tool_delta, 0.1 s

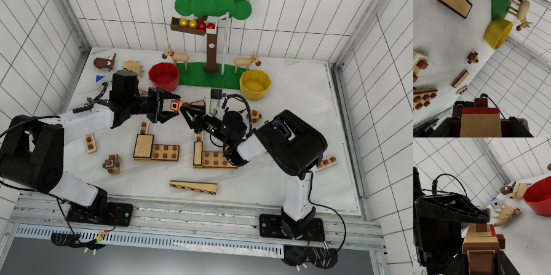R -63 682 480, -82 -5 57, 43 61 66, 30. L -97 684 495, 84 43 32, 16 -77 62, 54. Camera 847, 1 88 48, 100 -1 0

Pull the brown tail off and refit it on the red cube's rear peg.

R502500500500501500470 L501501500500501500521
